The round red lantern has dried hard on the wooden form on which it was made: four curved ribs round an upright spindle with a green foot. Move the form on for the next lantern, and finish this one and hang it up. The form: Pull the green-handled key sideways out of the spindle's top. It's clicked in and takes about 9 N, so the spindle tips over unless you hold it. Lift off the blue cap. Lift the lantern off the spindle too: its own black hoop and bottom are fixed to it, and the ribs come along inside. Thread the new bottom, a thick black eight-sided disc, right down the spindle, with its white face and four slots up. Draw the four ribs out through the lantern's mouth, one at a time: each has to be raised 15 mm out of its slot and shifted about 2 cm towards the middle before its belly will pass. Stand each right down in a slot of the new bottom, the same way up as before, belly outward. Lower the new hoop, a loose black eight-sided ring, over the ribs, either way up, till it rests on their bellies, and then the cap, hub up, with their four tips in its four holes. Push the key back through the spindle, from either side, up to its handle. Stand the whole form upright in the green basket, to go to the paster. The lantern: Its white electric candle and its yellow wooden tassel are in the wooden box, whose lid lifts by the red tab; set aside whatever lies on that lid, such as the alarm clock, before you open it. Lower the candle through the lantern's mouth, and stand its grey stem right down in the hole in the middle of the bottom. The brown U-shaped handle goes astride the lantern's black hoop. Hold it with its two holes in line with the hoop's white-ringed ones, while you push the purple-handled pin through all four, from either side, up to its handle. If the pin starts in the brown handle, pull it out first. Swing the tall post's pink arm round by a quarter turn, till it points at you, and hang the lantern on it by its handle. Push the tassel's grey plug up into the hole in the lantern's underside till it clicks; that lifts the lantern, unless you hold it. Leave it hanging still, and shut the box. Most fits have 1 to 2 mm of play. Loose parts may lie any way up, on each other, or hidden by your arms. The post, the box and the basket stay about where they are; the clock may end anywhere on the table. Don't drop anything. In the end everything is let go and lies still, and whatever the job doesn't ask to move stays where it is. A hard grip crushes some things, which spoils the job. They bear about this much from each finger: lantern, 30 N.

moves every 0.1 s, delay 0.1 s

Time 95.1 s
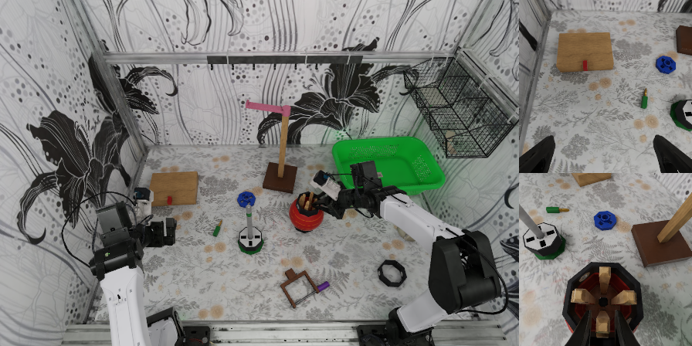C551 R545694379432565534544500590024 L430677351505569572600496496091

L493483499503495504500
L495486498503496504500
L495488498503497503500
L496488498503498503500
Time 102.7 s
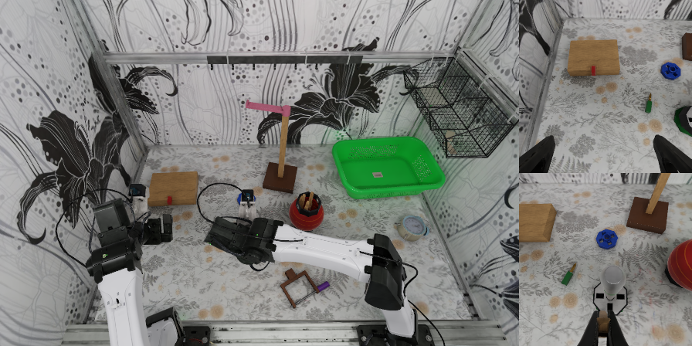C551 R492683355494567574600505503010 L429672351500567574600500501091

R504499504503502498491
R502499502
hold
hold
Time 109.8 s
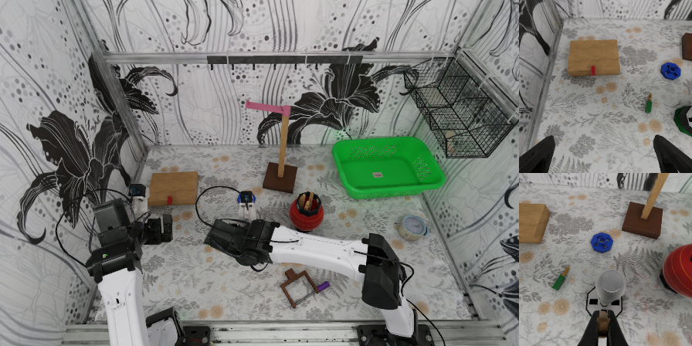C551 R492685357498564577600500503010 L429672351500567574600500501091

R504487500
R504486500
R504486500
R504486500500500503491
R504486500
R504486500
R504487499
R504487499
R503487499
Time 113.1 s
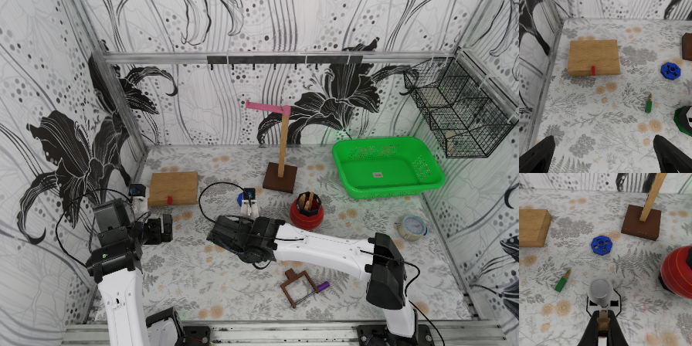C551 R494683357497564577600502502010 L429672351500567574600500501091

R498515501498500496491
R498514501498500496491
R498513500498500496491
R499512500499500497491
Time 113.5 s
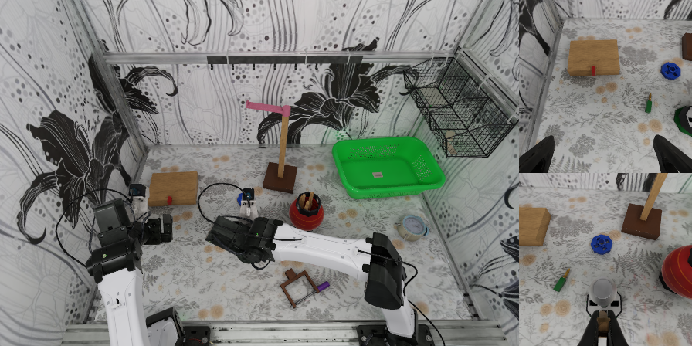C551 R493684357497565576600502502010 L429672351500567574600500501091

R501508499
R501505499
R501505499
R501505500
R501505500
R501505499
R501505499
R501504499
R501504500
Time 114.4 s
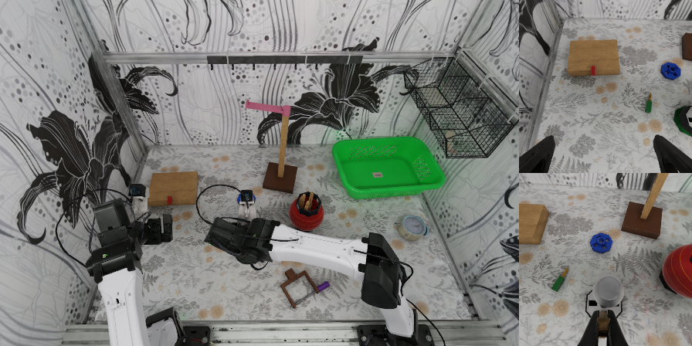C551 R493685357498564576600500502010 L429672351500567574600500501091

R501504500
R501504500
R502500499
R502495499499500501491
R503490499500500502491
R503484499500500504491
R503481497501498504491
R504478495502497505491
R504482495501497504491
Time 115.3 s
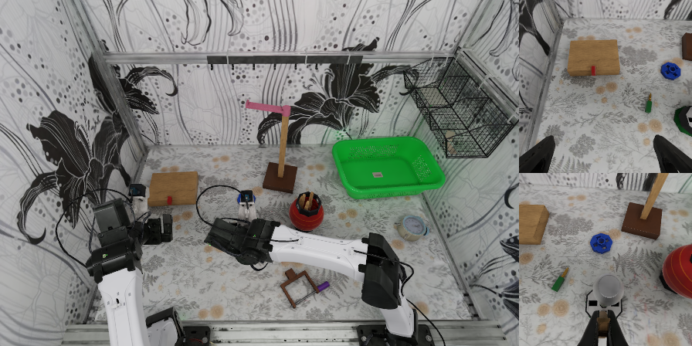C551 R493685357498564577600501502010 L429672351500567574600500501091

R502485496500498503491
R500486497
R500485497500498503491
R500485497500498503491
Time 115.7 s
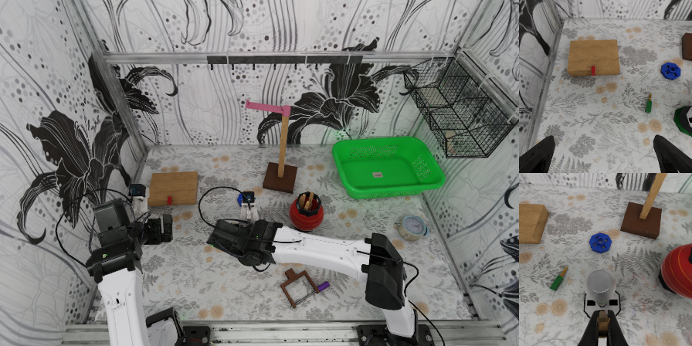C551 R494686357497564577600500503010 L429672351500567574600500501091

R500485498500499503491
R500484497
R500484497500498503491
R500484498500499503491
R500484498500499503491
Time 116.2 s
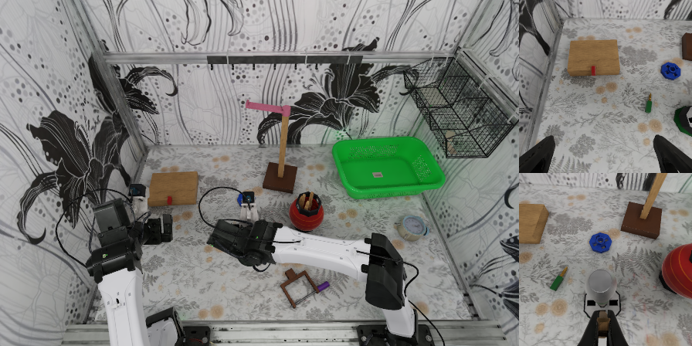C551 R494686357497564577600500503010 L429672351500567574600500501091

R499485498500499503491
R499487499501499503491
R498491501501500503491
R497496501
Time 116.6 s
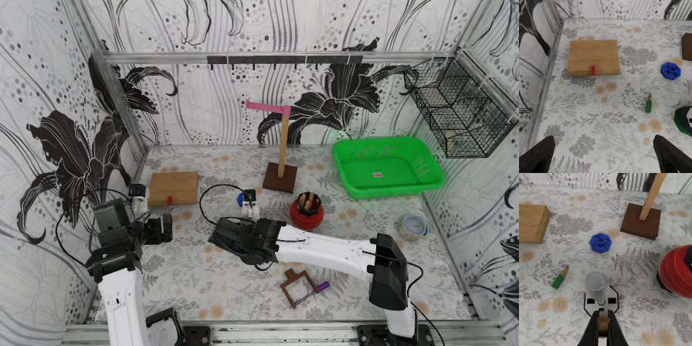C551 R495683356496565576600501504010 L429672351500567574600500501091

R497499502
R498501501
R498502501
R498502501
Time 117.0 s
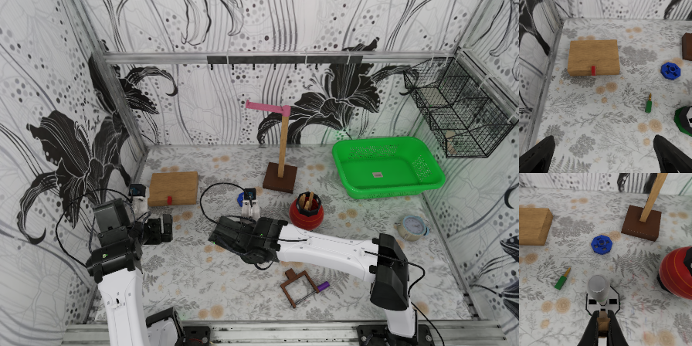C551 R494681356495564577600502504010 L429672351500567574600500501091

R498502501
R498502501
R499502501
R499502501
R499502501
R500502500
R500502500
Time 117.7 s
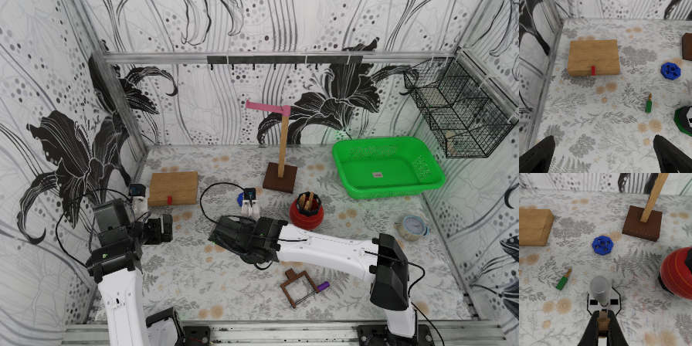C551 R494681356495564577600503504010 L429672351500567574600500501091

R500502501
R501504502
R503505504500501499491
R502505503
R503506501
R503506501
R503506501
R503506501
R503506501
R503506501
R503506501
R503505501
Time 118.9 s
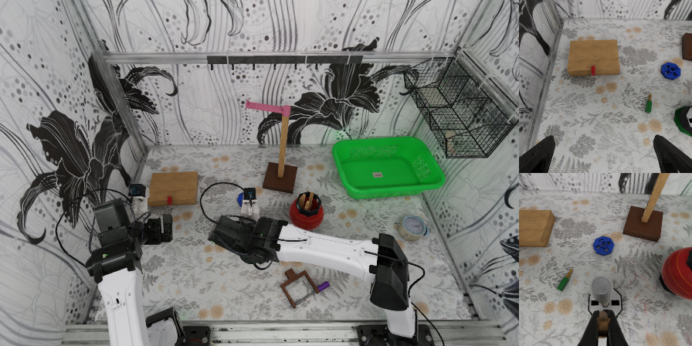C551 R494682357494564577600503504010 L429672351500567574600500501091

R502503501
hold
hold
hold
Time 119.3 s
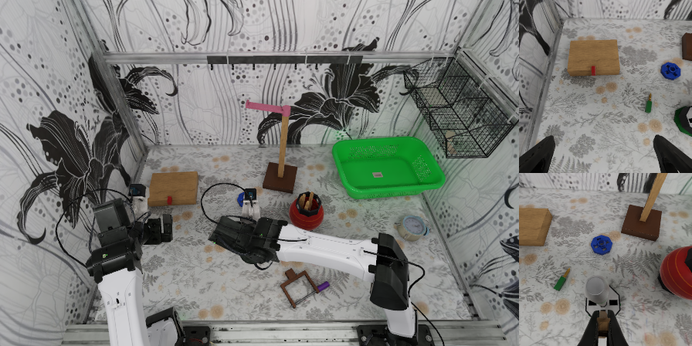C551 R494682357495564577600503504010 L429672351500567574600500501091

R500503500
R500505501500500498491
R500507501
R499508501499500497491
R499506501
R499506501
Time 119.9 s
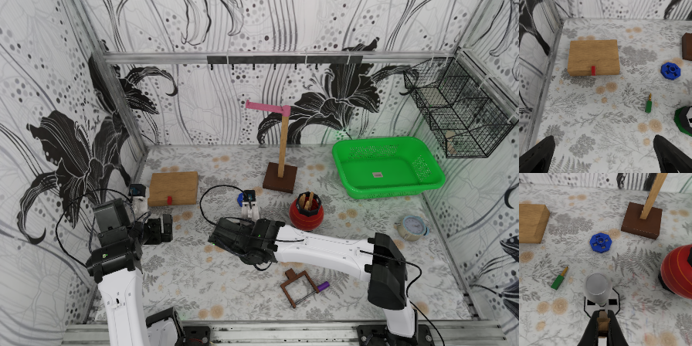C551 R494686357497565576600500504010 L429672351500567574600500501091

R500506500499500498491
R500506500
R500505500
R501502499
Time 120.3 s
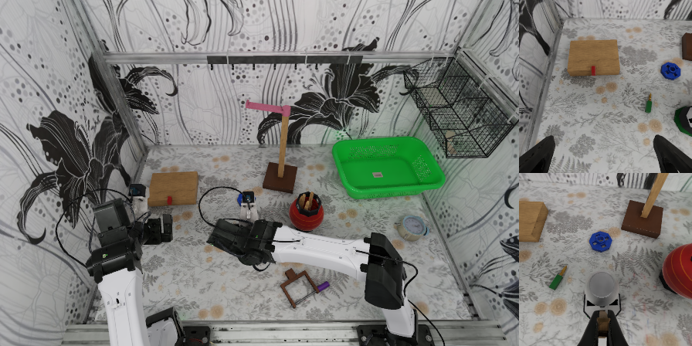C551 R494687357498565576600500504010 L429672351500567574600500501091

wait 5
R499500500500498500491
R496501500501496501491
R497503500501496501491
R499503499501496501491
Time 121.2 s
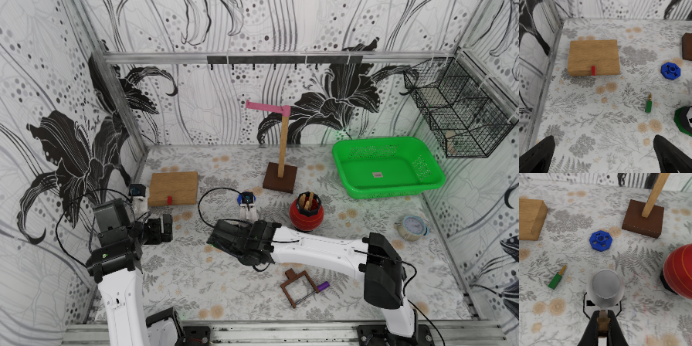C551 R493688357497565576600499505010 L429672351500567574600500501091

R500499499500497502491
R500499499500497502491
hold
hold
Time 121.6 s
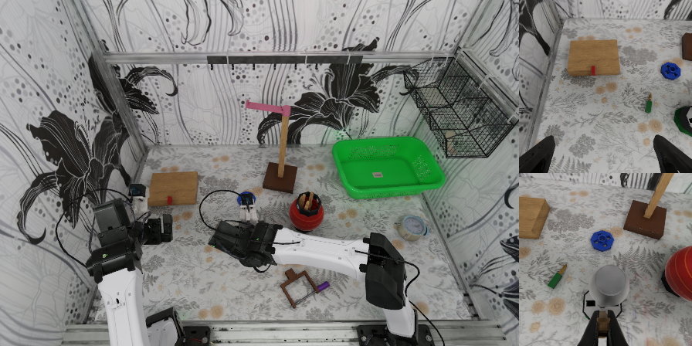C551 R493689357496564577600498507010 L429672351500567574600500501091

R500499499499499502514
R500499499499499502514
R499499499499499502512
R498495499
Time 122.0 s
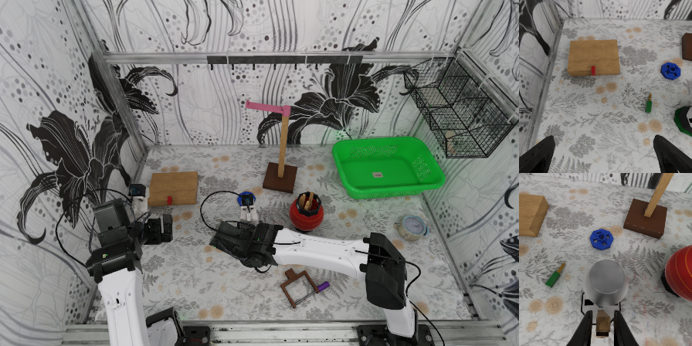C551 R494691357496565576600497507022 L429672351500567574600500501091

R497492499501499503500
R498492499
R499493499
R499495499
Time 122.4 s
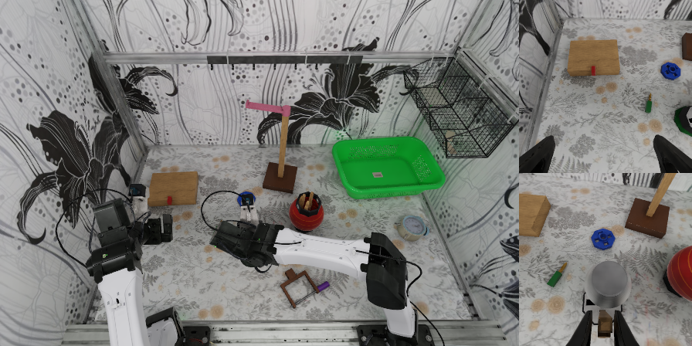C551 R493690357494565576600499508022 L429672351500567574600500501091

R501494493500500500500
R503492487499501498500
R506486481
R506480475
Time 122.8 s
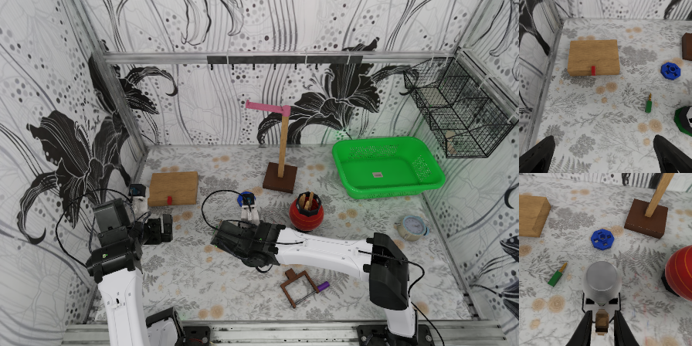C551 R494689356495565576600499508022 L429672351500567574600500501091

R515477479501506501500
R526476486502511501500
R538484502502516501500
R543492514503518500500
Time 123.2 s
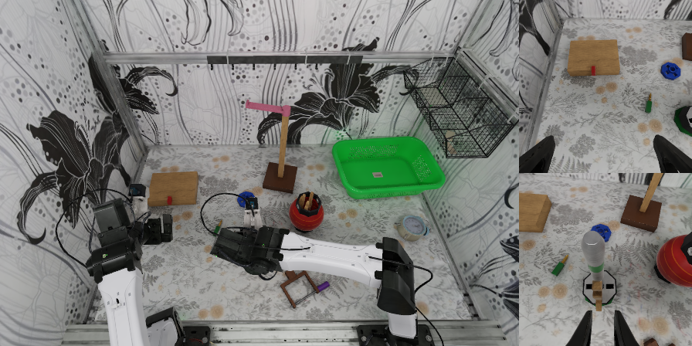C551 R498683349497566575600501503022 L429672351500567574600500501091

R546499521503519499500
R538503519502515498500
R537505518502515497500
R538504518502515497500
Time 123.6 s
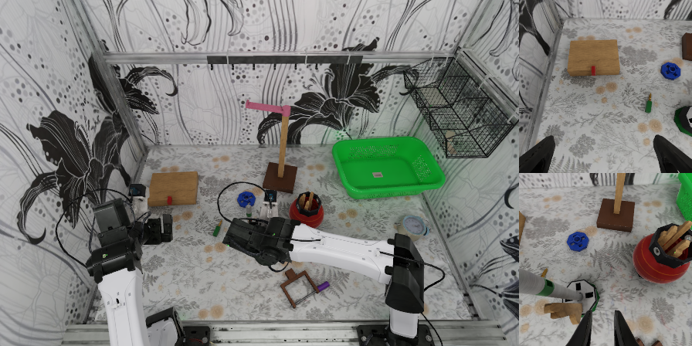C551 R508682355506566574599502489022 L429672351500567574600500501091

R544504520502517497500
R536502516503514497500
R535502515503513497500
R533502514503512497500
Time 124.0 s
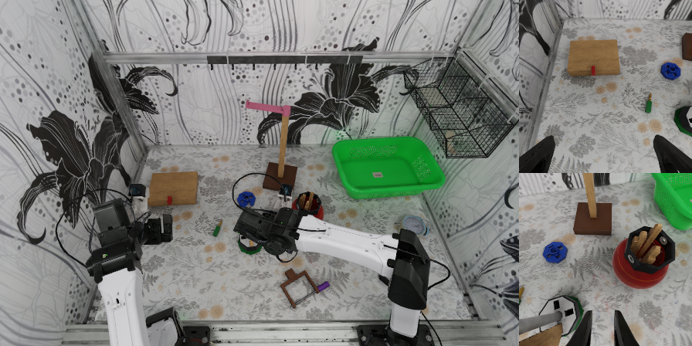C551 R518684360516567573597503476022 L429672351500567574600500501091

R533502514502512497500
R532501514502512497500
R527500512502511496500
R523501508502509496500
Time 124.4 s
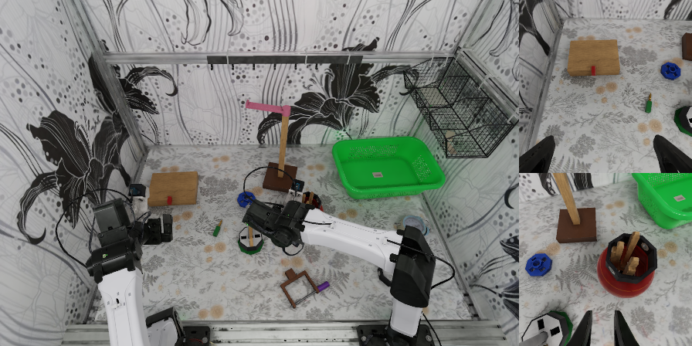C551 R526685365523567571594503466022 L429672351500567574600500501091

R520501506502507496500
R519501505502506495500
R518501505502506495500
R517499505502506496500
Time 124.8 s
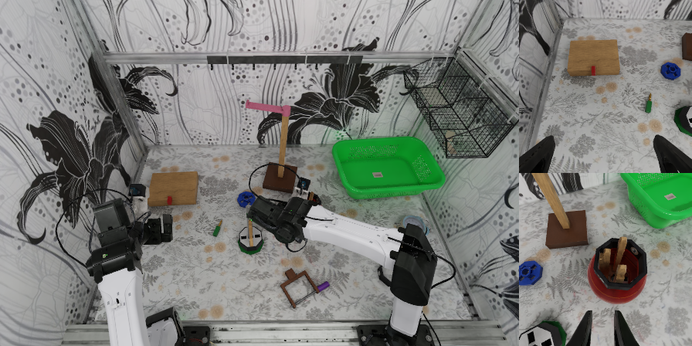C551 R529686366527567569592503461022 L429672351500567574600500501091

R517499505502506496500
R517500505502505495500
R514500503502504495500
R512499502502503495500
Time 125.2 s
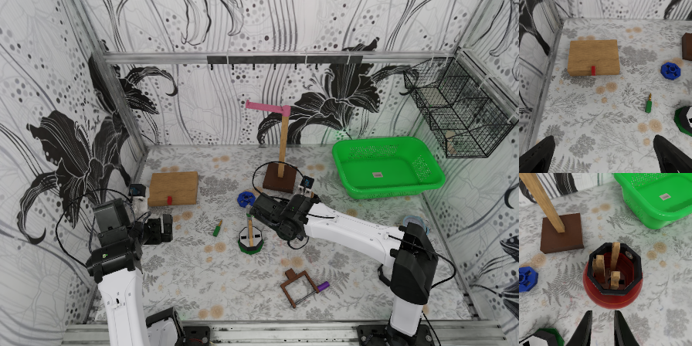C551 R532686368529567568591503458022 L429672351500567574600500501091

R510498501502502496500
R509498501502502496500
R509498501502502496500
R508498502502502496500
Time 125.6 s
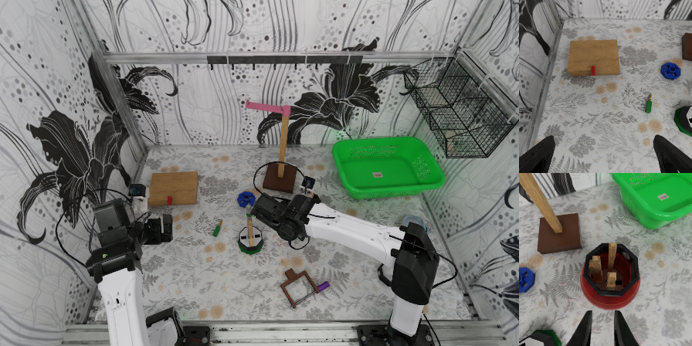C551 R533686368530567568591503458022 L429672351500567574600500501091

R507499501501502496500
R506500500501502497500
R503500500
hold
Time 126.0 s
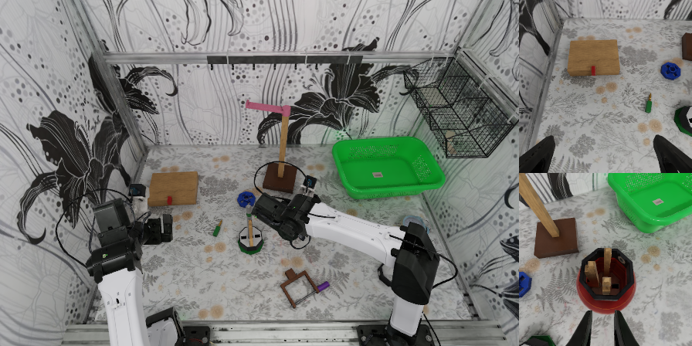C551 R534685368532565569590502456022 L429672351500567574600500501091

hold
R499502500
R498502500
R498502501
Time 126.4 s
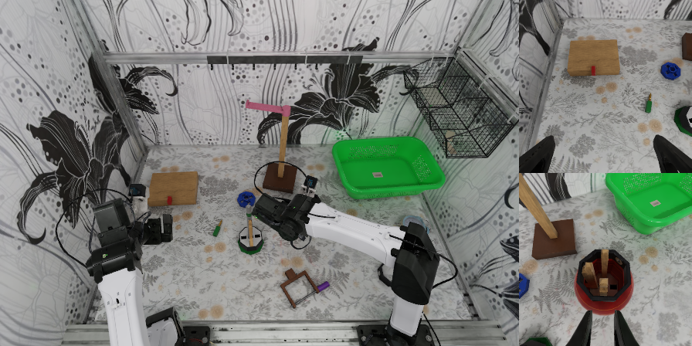C551 R535685368534564569590501456022 L429672351500567574600500501091

R498502501
R498502500
R498502500
R498502501
R500507507
R501511514499499501500
R503514517
R504516516
R502517512
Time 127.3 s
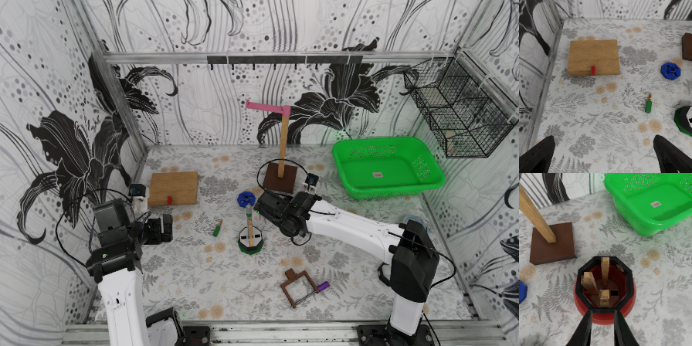C551 R537687373535564569589502454022 L429672351500567574600500501091

R499515510498497501500
R498512506498497501500
R498512504498497501500
R499512503498498501500
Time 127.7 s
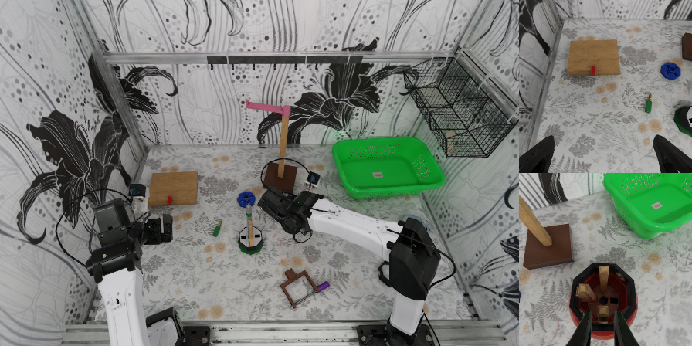C551 R538689375535563569589501454022 L429672351500567574600500501091

R501513504497498501500
R502512505497499501500
R501512504497499501500
R499511502497498501500
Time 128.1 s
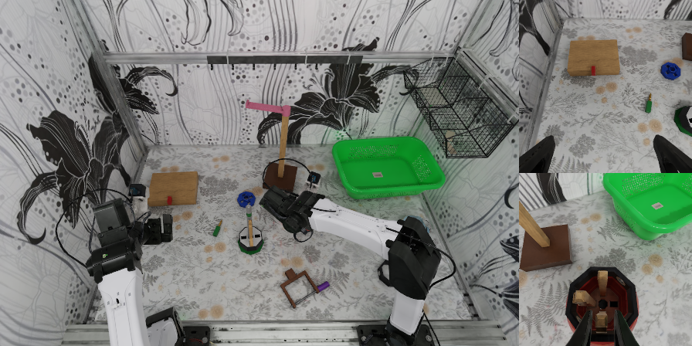C551 R539691377535563569589501454022 L429672351500567574600500501091

R497511500497498501500
R497510499497498501500
R497509499497498501500
R498508498497498501500
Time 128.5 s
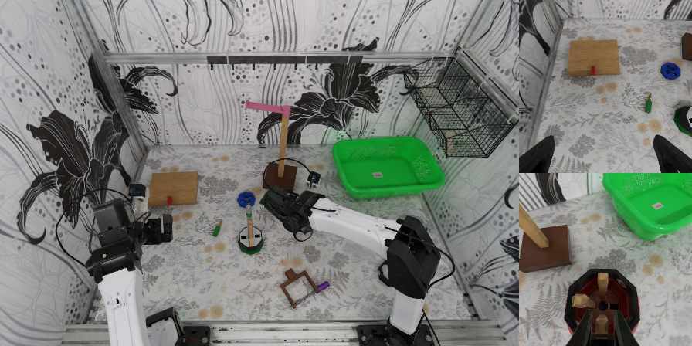C551 R539691377535563569589501454022 L429672351500567574600500501091

R498508498497498501500
R498507498497498501500
R498504499
hold
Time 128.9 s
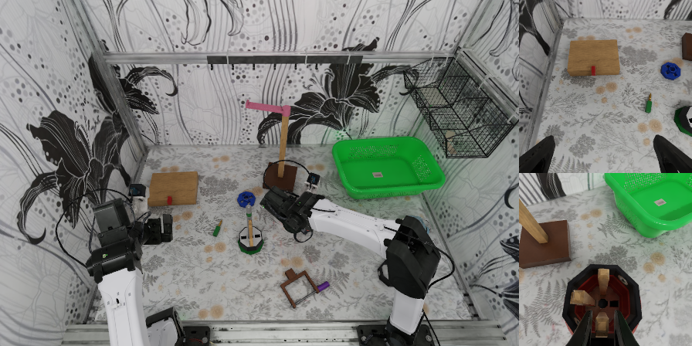C551 R539693377534565568589500455022 L429672351500567574600500501091

hold
hold
hold
hold
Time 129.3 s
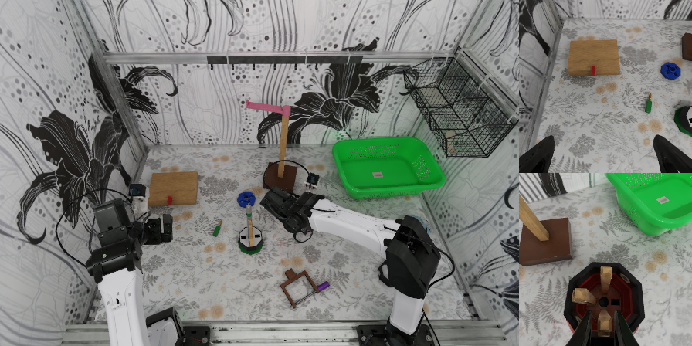C551 R539694377533565568590500456022 L429672351500567574600500501091

R501499500500500500477
R501499500501500500477
R501499500501500500491
R501499500501501500491
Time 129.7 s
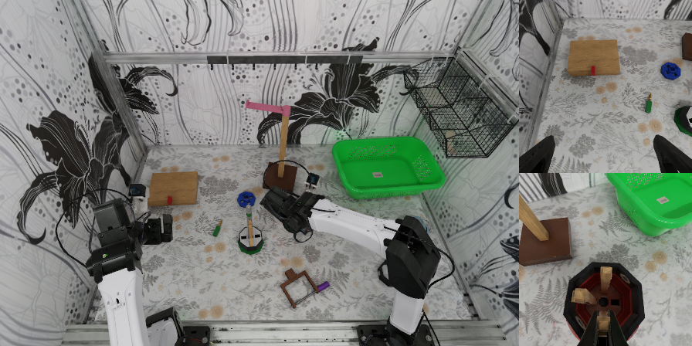C551 R539694377533565568590500456010 L429672351500567574600500501091

R501499500501501500491
R497498502501494500491
R494497504501488501491
R494497504502480501491
R493496504501475500491
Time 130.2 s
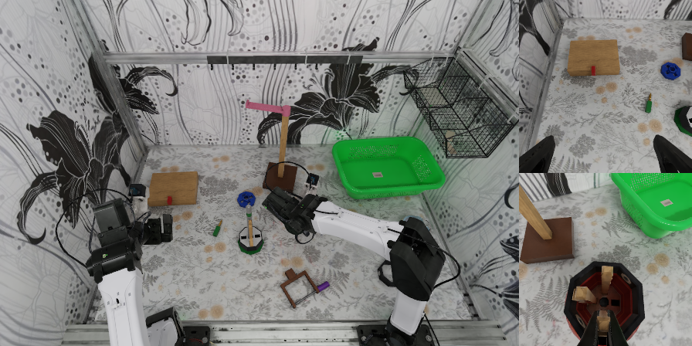C551 R539694377529565570592500461010 L429672351500567574600500501091

R494497503501471500491
R494496503500469499491
R493497502500467499491
R493497502500467498491
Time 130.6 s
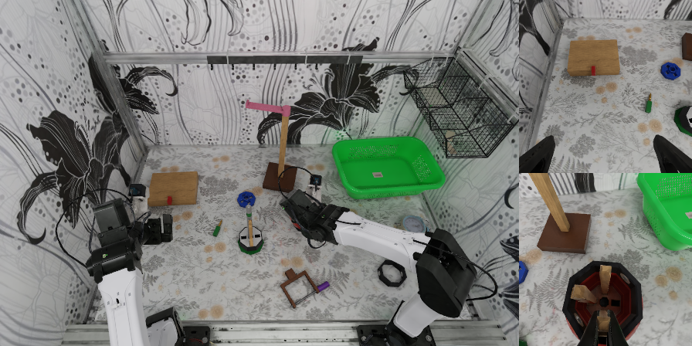C551 R540694376511565576599502484010 L429672351500567574600500501091

R492497500501466498491
R491497499501466498491
R491498498501465498491
R491498498501465499491
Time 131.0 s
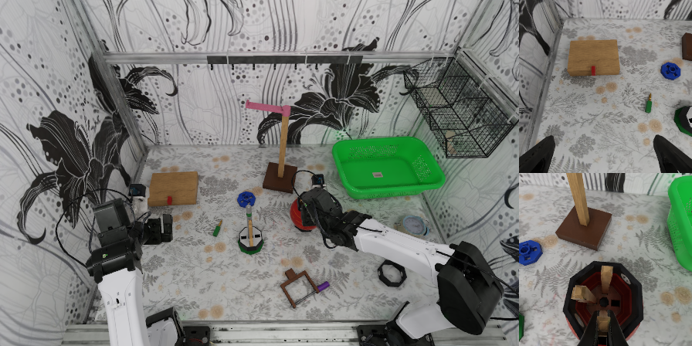C551 R542694377488565575599501516010 L429672351500567574600500501091

R491498497501465499491
R491499495501465499491
R491499494501464499491
R491499493501464499491
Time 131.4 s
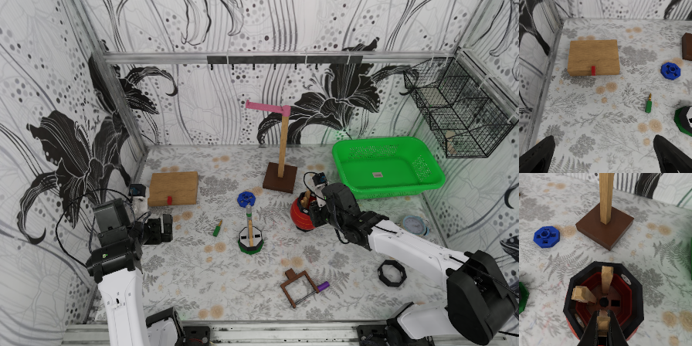C551 R543694377470565570592501539010 L429672351500567574600500501091

R491499493501464499491
R491500492501465499491
R492500492501465499491
R491500493500465500491
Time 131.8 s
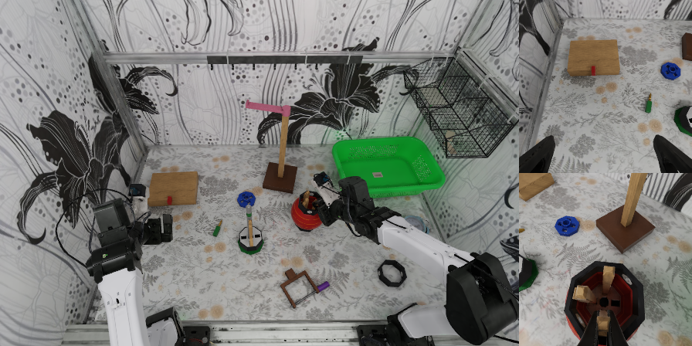C551 R545694378452564560578500563010 L429672351500567574600500501091

R492500493500465500491
R493500492499465500491
R494500492500466500491
R495500493499467500491
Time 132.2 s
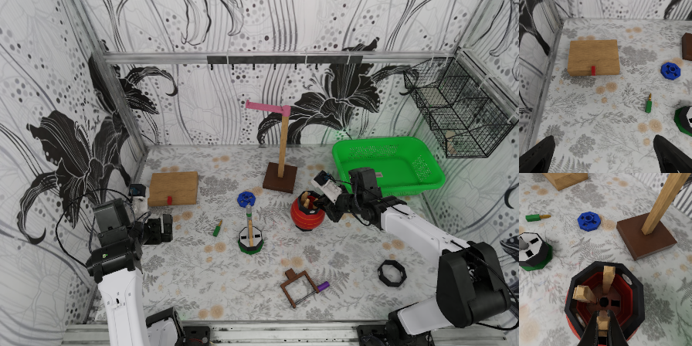C551 R545694379437565544557500582010 L429672351500567574600500501091

R495499496500474500491
R496499499500480500491
R496499497500486500491
R496499496500491501491
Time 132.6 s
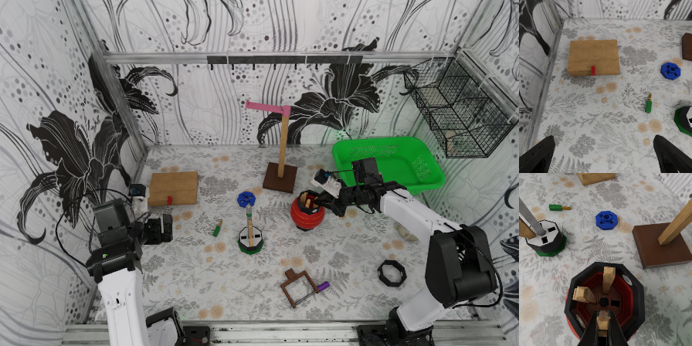C551 R545694380430565530539500592010 L429672351500567574600500501091

R496494495499494501491
R497490494497496501491
R495484495497497501491
R493480498498497502491
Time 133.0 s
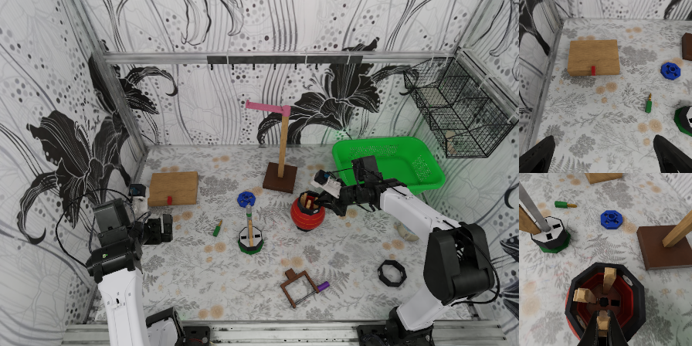C551 R546694379430566526535499594010 L429672351500567574600500501091

R487480502500497503491
R481482505501498503491
R480482505500498503491
R478479504500497503491
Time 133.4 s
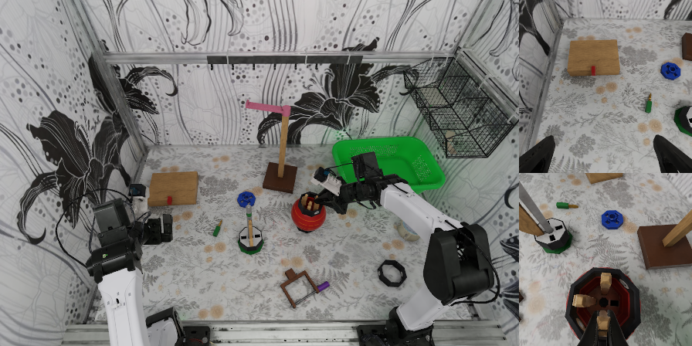C551 R545691379431568526535501594010 L429672351500567574600500501091

R482470502500497504491
R486463499500497504491
R490459498499498504491
R491458496498498503491
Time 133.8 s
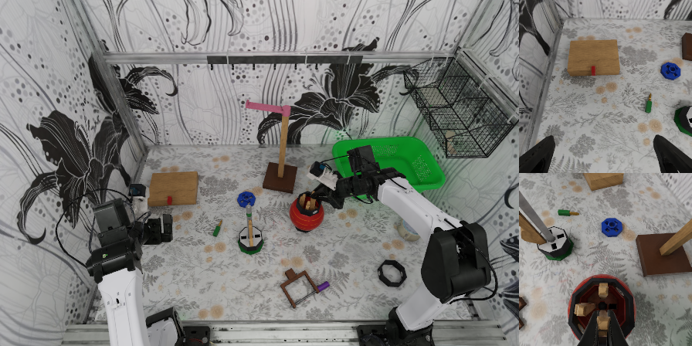C551 R542684381431567526534500594010 L429672351500567574600500501091

R493456494498498503491
R494454493497498503491
R495454491497498503491
R496453491496498503491
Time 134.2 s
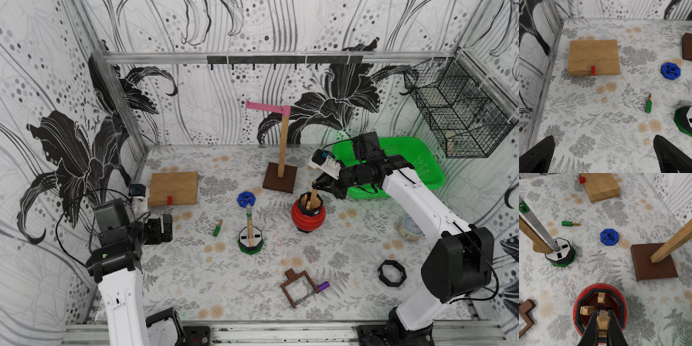C551 R542673381430567526535499594010 L429672351500567574600500501091

R496451491496498503491
R496448491496498503491
R493440491500496505491
R490432491503495506491
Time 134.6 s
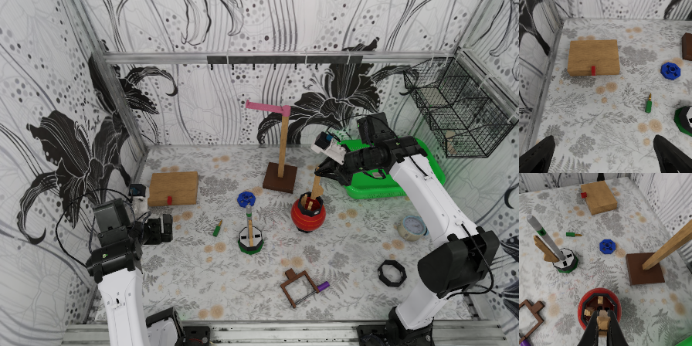C551 R542656382430566527535498594010 L429672351500567574600500501091

R476455486504491506491
R463482480502487505491
R458506476499484504491
R458514478499484504491
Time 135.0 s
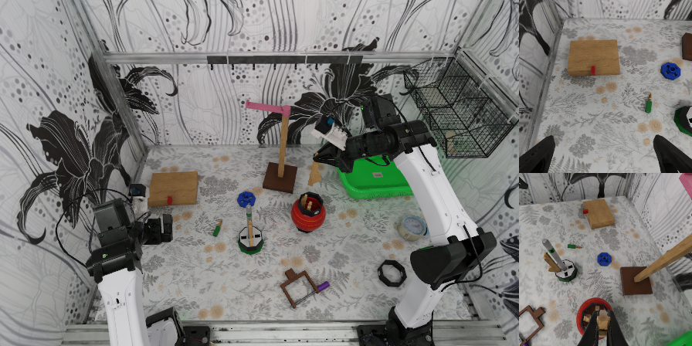C551 R535646379427564525528494596010 L429672351500567574600500501091

R462514482501485504491
R462516484502486505491
R470504487504489506491
R470503487504488506491
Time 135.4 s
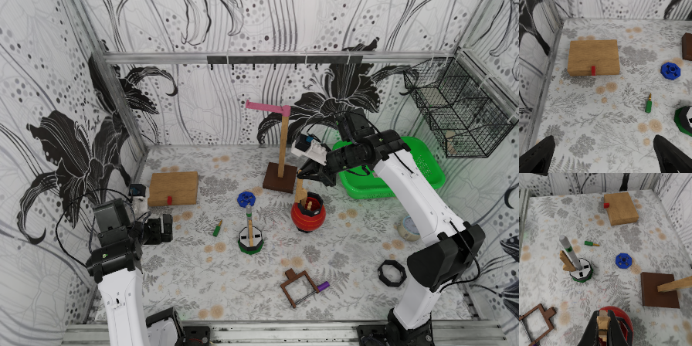C551 R527656375427567515519498598010 L429672351500567574600500501091

R469502486504488506491
R464509482503486506491
R470506484502488506491
R469508486502488506491
